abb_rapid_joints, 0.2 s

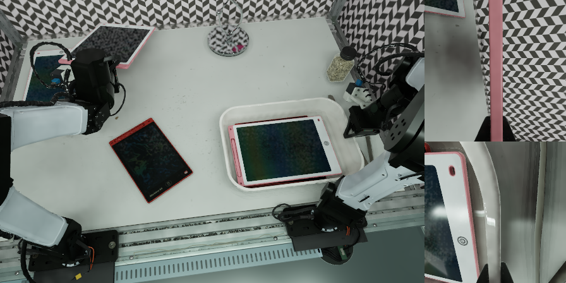R joints -39 90 57 -63 -11 -39, 198 -420 62, 2 22 -98, -1 -98 -22, 7. L joints -21 94 44 31 -28 -92, 451 215 160, 94 13 -32, 33 -8 94, 6. Camera -109 -5 704, 46 -6 -89, -13 -99 0
T_ROB_R: MoveAbsJ [-38.6,89.7,56.7,-63.2,-10.5,-38.6], vmax, fine, tool0;
T_ROB_R: g_MoveTo 7.2;
T_ROB_L: MoveAbsJ [-21.2,94.2,44.2,31.0,-28.1,-91.6], vmax, fine, tool0;
T_ROB_L: g_MoveTo 6.3;

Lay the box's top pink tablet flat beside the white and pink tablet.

T_ROB_R: MoveAbsJ [-38.8,90.5,54.9,-64.5,-9.1,-38.6], vmax, fine, tool0;
T_ROB_R: g_MoveTo 0.0;
T_ROB_L: MoveAbsJ [-20.2,98.3,41.4,36.9,-30.7,-93.4], vmax, fine, tool0;
T_ROB_L: g_MoveTo 0.0;
